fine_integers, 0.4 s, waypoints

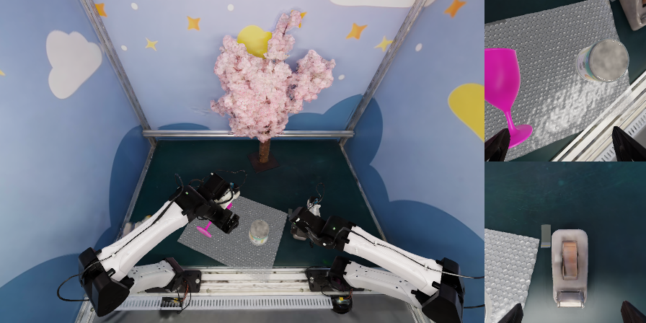R 177 -206 110, 52 -9 -85, -18 -98 -1, 88. L 177 108 182, 18 -36 -92, -64 -75 17, 94. Camera -123 59 874, 63 -1 -77, -1 -100 1
17727,-20574,11006,29678,-2673,8527,8776,17741,10839,18154,26655,-9385,4214,9433

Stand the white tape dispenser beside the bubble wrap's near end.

done
